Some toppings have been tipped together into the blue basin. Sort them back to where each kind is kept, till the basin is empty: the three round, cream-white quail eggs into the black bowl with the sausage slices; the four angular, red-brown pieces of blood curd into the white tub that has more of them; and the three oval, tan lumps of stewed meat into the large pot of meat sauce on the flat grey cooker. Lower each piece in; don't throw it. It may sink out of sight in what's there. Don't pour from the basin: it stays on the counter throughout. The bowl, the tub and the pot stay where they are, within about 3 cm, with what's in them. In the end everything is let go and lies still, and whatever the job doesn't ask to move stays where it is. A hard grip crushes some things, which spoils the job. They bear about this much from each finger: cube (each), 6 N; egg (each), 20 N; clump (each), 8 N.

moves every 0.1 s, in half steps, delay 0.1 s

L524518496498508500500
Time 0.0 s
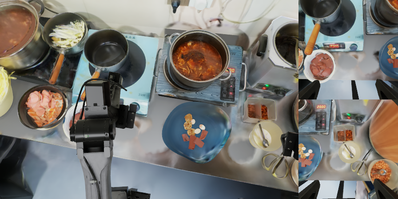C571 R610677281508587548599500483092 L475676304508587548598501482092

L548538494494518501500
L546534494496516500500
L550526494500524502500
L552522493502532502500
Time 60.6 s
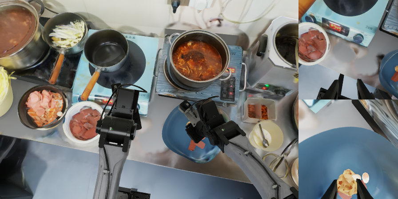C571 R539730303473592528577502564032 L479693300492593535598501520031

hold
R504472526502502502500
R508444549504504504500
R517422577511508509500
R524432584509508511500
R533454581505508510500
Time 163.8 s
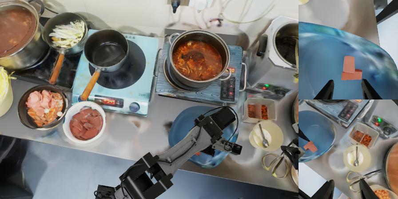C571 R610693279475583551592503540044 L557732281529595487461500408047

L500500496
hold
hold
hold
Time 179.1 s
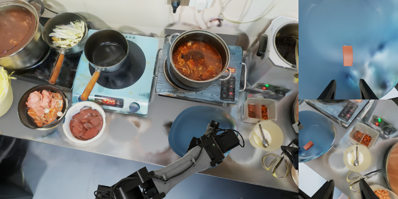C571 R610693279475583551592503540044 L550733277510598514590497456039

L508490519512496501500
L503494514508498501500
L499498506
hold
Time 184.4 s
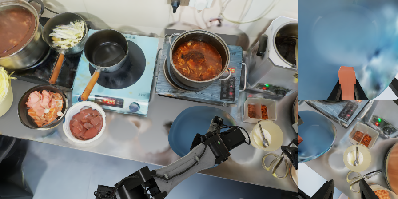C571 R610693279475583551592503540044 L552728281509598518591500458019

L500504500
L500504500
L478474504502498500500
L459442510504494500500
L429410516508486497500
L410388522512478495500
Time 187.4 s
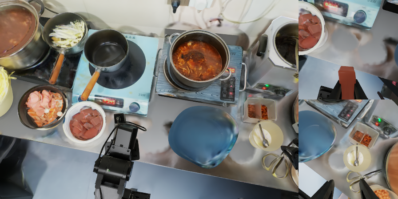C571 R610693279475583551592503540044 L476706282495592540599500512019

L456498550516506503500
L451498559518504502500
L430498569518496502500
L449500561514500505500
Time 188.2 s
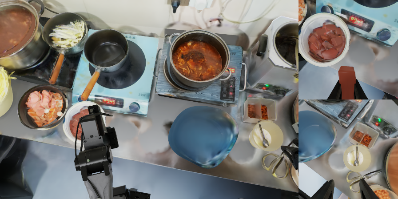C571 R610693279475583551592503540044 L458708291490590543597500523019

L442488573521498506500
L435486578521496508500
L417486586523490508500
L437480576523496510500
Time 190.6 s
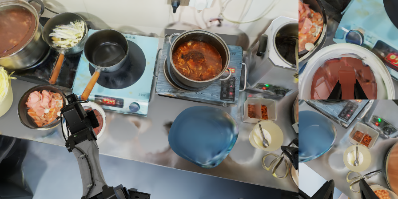C571 R610693279475583551592503540044 L435730312478582553592499539019

L477506510507496505500
L477506510505496506500
L481504510505496506500
L487498511505498506500
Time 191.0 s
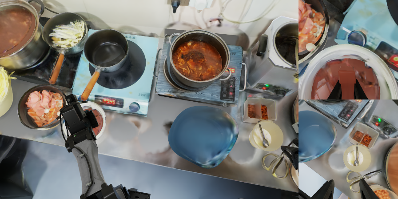C571 R610693279475583551592503540044 L434731313478582553591499541019

L491496507505498506500
L492496503
L496498500
hold
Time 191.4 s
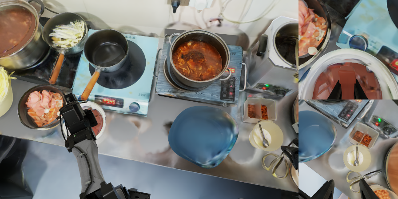C571 R610693279475583551592503540044 L433731314475580555591500541019

hold
hold
hold
L500500500500500500512
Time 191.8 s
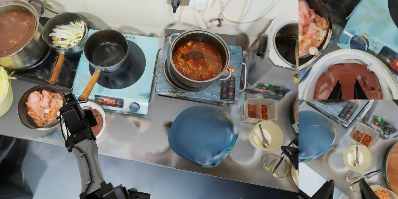C571 R610693279475583551592503540044 L432731314475580555591500541019

L502500500500500500512
L500500500500500500507
hold
hold
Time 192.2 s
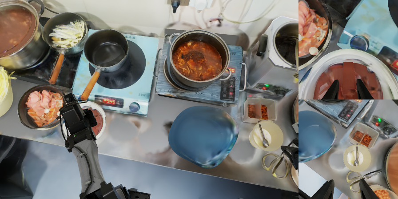C571 R610693279475583551592503540044 L432731314475580555591500542031

hold
L509466487
L514434473
L520400460
L524370458
L519402466
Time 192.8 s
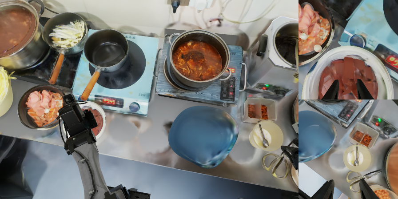C571 R610693279475583551592503540044 L434723311474579556591500542031

L515452470494502497500
L514496473487502493500
L512504479490502495500
L509496487494502497500
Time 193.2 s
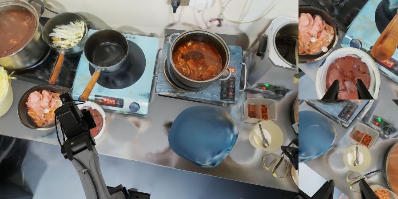C571 R610693279475583551592503540044 L435714309474579556591500542031

L505490491
L504488496
L502488500
L502492500
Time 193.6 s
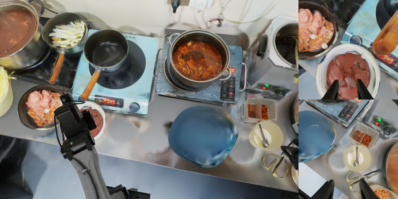C571 R610693279475583551592503540044 L435714307475580554591500542031

L502496500
L502496502
L500494502
L500494502
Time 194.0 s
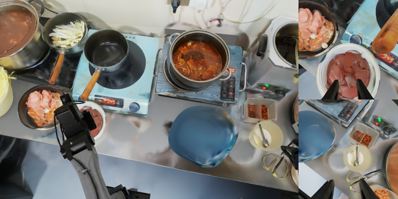C571 R610693279475583551592503540044 L435714307475581553591501541031

L500494502
L500496502
L500496502
hold
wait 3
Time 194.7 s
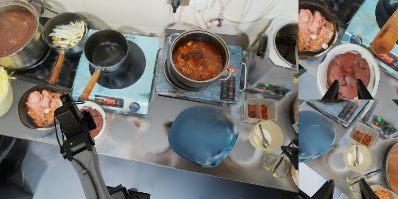C571 R610693279475583551592503540044 L435714307475580554591501541031

hold
hold
hold
hold
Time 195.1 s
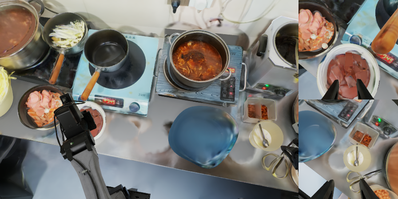C571 R610693279475583551592503540044 L435714307475580554591501541031

hold
hold
hold
hold
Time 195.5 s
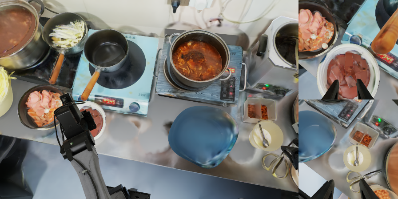C571 R610693279475583551592503540044 L435714307475580554591501541031

done
